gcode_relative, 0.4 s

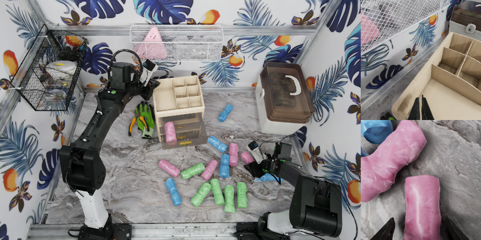R 291 -316 19, 47 31 -83, 53 -85 -2, 63. L 532 113 296, 63 -64 -44, -73 -69 -4, 5. Camera -86 26 944, 56 -1 -83, -1 -100 1

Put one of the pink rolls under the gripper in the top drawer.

T1 G91 G1 X0.0 Y-0.1 Z0.0 A0.0 B-0.2 C0.4 S57.9
T2 G91 G1 X0.6 Y-0.2 Z0.0 A0.0 B0.0 C-0.1 S5.4
